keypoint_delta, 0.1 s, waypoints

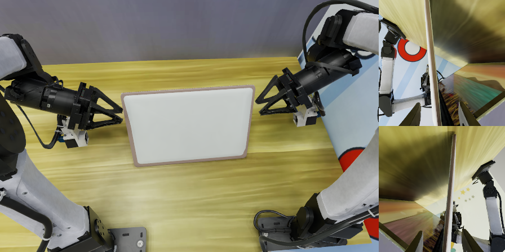R 191 457 285, -77 58 -26, -4 -45 -89, 41. L -155 454 252, 88 47 -1, -23 45 86, 41. Camera 590, 3 90 44, 100 -3 0

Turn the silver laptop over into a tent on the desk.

R504493496507508506507508497 L496492496491514499492515489
